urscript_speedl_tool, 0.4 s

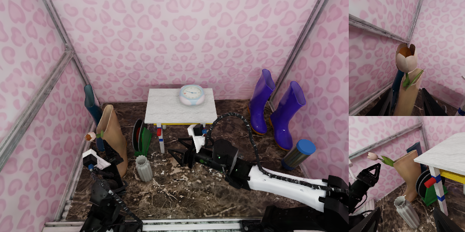R -6 604 355, -88 10 46, 46 39 80, 77. L -290 594 351, -46 -22 86, 87 -30 39, 44. Camera 892, -2 77 64, 100 2 0

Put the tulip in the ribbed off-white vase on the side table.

speedl(in_tool([-0.226, -0.031, 0.094, 0.14, 0.04, -0.51]), a=5) # right
rq_move(26) # right
speedl(in_tool([-0.002, 0.000, 0.001, 0.00, 0.00, 0.00]), a=5) # left
rq_move(135) # left
